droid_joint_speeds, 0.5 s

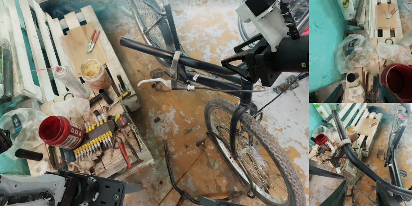R joints 5 79 74 -51 -41 -37, 322 -93 502, 37 69 -62, 84 -53 -9, 46. L joints 87 88 34 -1 28 38, 94 558 291, 49 49 -72, 66 -75 -6, 60. Camera 58 2 827, 38 14 -91, 18 -98 -8

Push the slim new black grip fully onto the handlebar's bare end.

[0.09, 0.13, -0.01, 0.15, -0.15, -0.13, 0.50, 0.11, 0.51, -0.02, 0.60, 0.01, -0.08, 0.36]
